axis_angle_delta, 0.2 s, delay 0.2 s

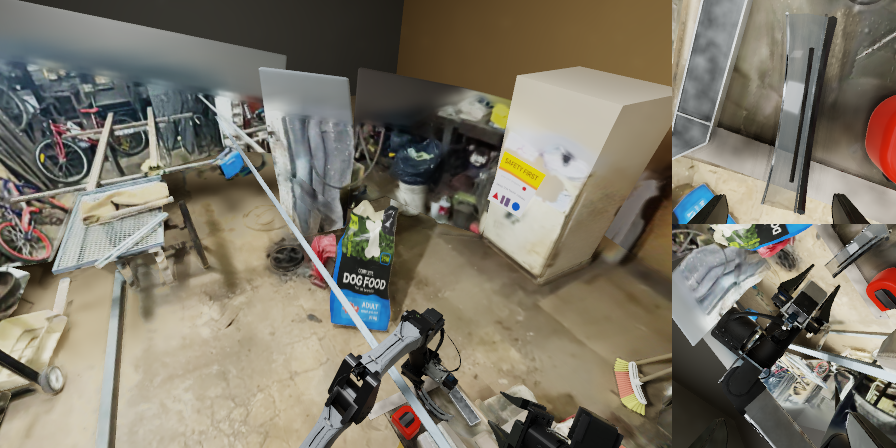R 454 -14 284, 30 81 -51, -72 -16 -68, 67. L 505 178 70, 6 -31 -95, -100 0 -6, 59. Camera -32 -7 1067, 54 57 -62, 73 -69 0

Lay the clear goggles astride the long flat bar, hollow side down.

right position: 0.9 2.2 1.4; rotation: 0.76 0.64 -0.09 8.7; gripper: 6.6
left position: 0.1 -0.2 -0.5; rotation: -0.22 -0.25 -0.94 9.2; gripper: 5.8
